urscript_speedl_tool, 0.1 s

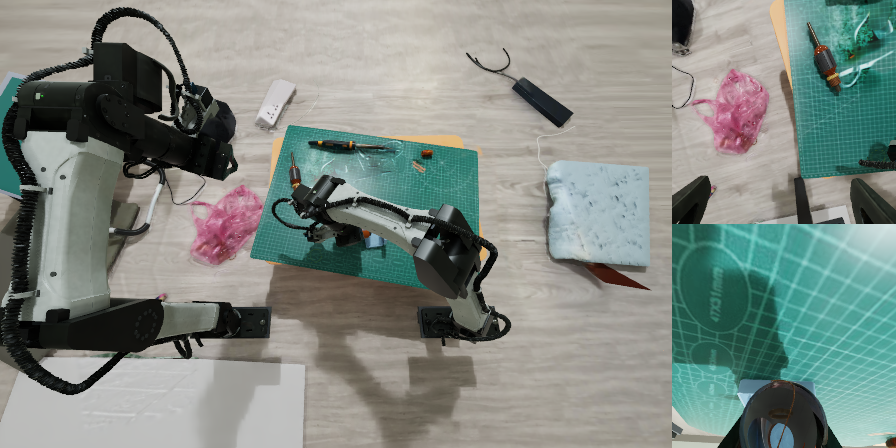R 54 661 200, 36 93 4, -17 2 99, 36. L -259 435 289, 11 93 36, 96 0 -29, 94. Camera 998, 0 95 32, 100 0 0

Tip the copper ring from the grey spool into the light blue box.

speedl(in_tool([-0.006, 0.001, -0.008, 0.00, 0.00, 0.00]), a=5) # right
rq_move(173) # right
speedl(in_tool([0.000, 0.000, 0.000, 0.00, 0.00, 0.00]), a=5) # left
rq_move(0) # left
